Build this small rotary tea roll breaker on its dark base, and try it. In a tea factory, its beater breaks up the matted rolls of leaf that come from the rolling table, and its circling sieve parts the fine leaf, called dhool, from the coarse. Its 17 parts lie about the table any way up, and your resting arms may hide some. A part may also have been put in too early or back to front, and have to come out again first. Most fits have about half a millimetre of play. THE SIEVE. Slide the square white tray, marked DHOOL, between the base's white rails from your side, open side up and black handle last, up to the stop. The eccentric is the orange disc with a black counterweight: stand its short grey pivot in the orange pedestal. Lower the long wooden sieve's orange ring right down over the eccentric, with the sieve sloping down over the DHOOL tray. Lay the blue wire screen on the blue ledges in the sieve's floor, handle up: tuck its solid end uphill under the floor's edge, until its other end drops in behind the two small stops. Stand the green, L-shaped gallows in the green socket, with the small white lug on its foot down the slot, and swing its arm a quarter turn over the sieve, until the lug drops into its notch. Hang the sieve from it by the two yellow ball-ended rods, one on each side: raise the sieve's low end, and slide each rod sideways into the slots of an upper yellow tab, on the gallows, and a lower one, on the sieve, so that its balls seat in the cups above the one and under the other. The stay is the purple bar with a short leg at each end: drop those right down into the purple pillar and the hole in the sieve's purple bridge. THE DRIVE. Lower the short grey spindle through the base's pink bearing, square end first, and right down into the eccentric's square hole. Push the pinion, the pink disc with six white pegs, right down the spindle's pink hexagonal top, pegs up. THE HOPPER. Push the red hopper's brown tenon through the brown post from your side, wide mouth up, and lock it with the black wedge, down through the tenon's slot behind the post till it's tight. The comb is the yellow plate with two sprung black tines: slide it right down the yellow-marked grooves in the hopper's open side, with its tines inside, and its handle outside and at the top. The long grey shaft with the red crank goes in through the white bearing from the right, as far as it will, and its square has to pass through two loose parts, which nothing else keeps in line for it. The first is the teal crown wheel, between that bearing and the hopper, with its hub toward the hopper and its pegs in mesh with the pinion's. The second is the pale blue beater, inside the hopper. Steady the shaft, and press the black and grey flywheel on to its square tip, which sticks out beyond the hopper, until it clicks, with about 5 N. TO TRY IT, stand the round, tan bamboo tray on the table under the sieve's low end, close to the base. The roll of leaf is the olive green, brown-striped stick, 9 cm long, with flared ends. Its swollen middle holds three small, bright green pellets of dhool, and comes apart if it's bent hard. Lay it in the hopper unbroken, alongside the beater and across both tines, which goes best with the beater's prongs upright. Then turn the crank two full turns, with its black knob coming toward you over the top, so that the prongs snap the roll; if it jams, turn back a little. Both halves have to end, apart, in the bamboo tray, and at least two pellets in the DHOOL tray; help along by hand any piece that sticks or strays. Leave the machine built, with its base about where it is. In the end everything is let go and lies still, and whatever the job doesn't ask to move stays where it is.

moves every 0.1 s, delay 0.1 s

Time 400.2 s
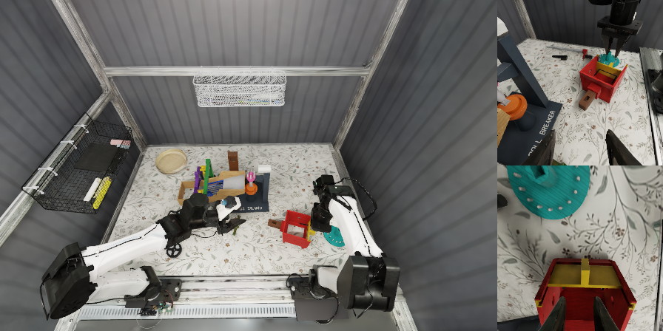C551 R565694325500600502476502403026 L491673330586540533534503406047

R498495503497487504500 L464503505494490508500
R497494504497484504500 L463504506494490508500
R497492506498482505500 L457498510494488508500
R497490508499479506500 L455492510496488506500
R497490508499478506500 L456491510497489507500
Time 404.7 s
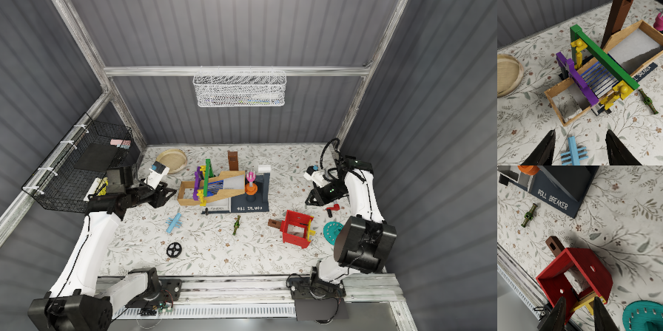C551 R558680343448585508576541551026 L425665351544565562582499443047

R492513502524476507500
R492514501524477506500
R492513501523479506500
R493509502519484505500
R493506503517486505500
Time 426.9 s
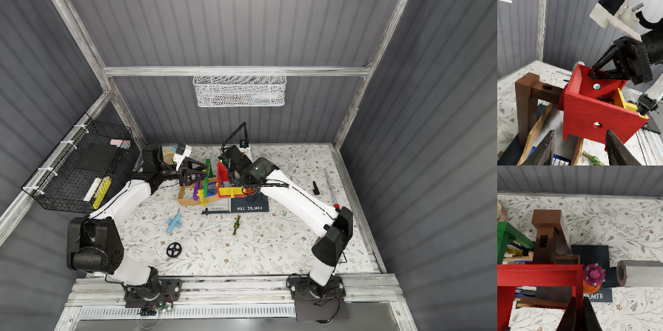C551 R496655365496572570600500505006 L460654364598513515518473405047

R503507499500503497496
R505507501500504497496
R504505502501503498496
R502502503501502500496
R501500503501501501496
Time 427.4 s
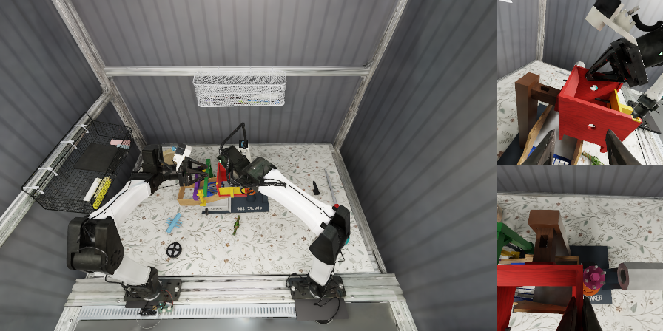C551 R496657366498571570600499503006 L460654364598513515518473405047

R501499504502501501496
R501499503
R501499501
hold
hold
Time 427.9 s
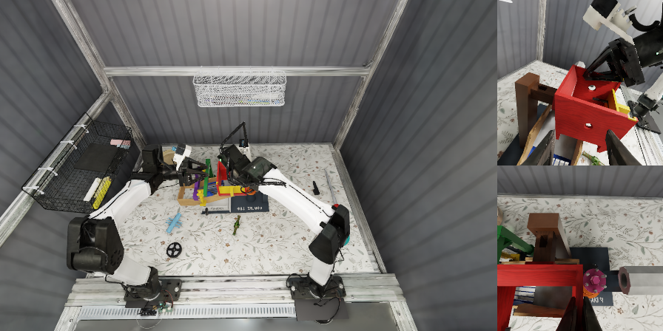C551 R496657367498571570600500503006 L460654364598513515518473405047

hold
R501499502
R501499505
R501499507
R500499509
R500498509
R500498508
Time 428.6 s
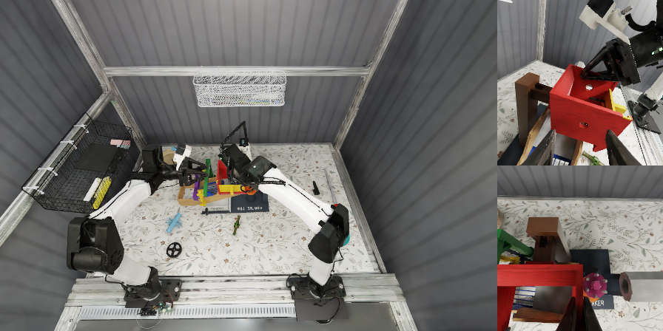C551 R496657369498570571600500503006 L460654364598513515518473405047

R501497507
R501497507
R501497504
R501497502
R501497499
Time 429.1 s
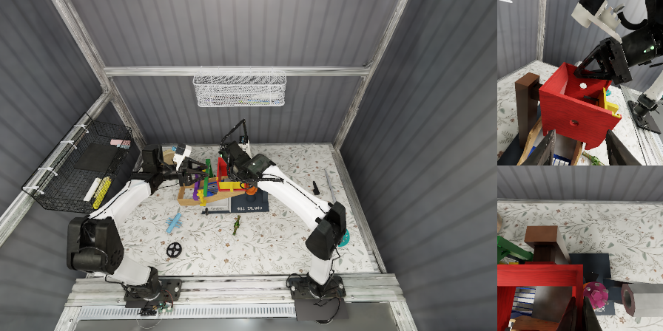C551 R496657372498570572600500502006 L460654364598513515518473405047

R501497499
R501497499
R501498499
R501498499
R501498498
R501498499
R501498498
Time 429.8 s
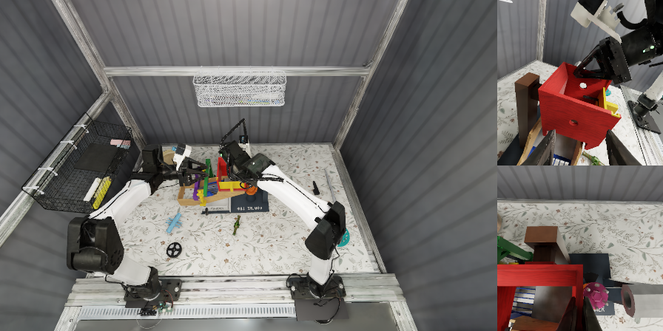C551 R496657373498570571600500502006 L460654364598513515518473405047

R501498499
R501498498
R501498499
R501498502
R501498505
R501498508
R500498510
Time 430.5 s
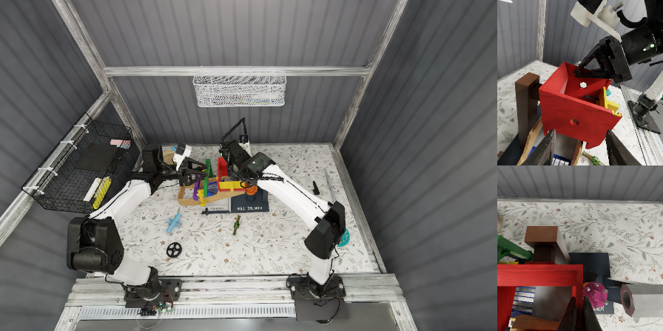C551 R496657373498571570600500503006 L460654364598513515518473405047

R500499513
R500499515
R500499517
R499499519503501501496
R499499522504501501496
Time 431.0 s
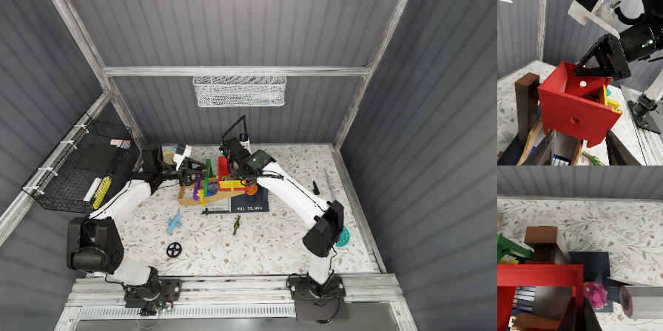C551 R496656373498572569600500504006 L460654364598513515518473405047

R499499525504501501496
R499499525504501501496
R499499524505501501496
R499499524506502501496
R499499524506502501496
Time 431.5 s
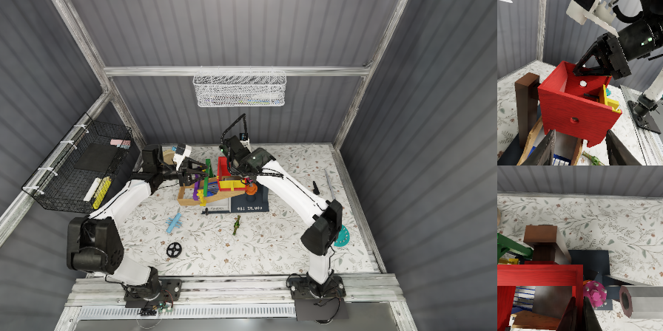C551 R496656373497574567600500504006 L460654364598513515518473405047

R499499524506502501496
R499499524506502501496
R499499524507502501496
R499499524507502501496
R499499524507502501496
R499499524507502501496
R499499524507502501496
R499499524507502501496
R499499524507502501496
R500500500500500500496
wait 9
R500500500
hold
hold
hold
hold
hold
hold
R500500499
R500501499502500500496
R499502498
R499502498503501500496
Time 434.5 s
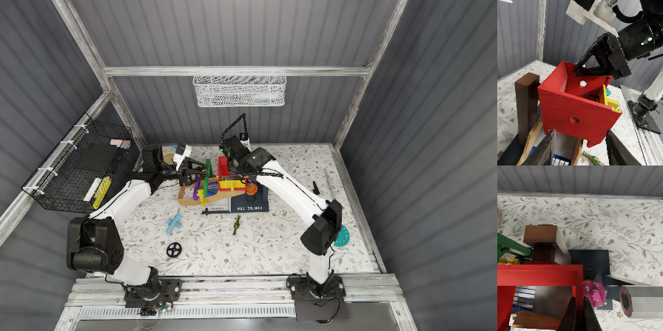C551 R496656373497574567600500504006 L460654364598513515518473405046

R499502498
R500502498
R500501498
R500501497
R501501496
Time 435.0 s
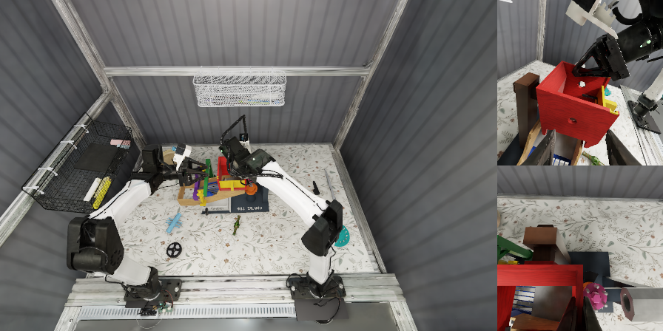C551 R496657374498573569600500503006 L460654364598513515518473405046

R502501496
R502500496
R502500496
R502500496
R502500496
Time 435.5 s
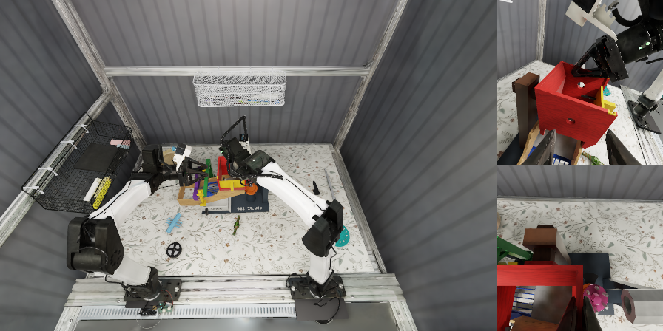C551 R496657374498572570600500503006 L460654364598513515518473405046

R502500496
R502500497
R502500498
R502500499
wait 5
R501500501
R501500504
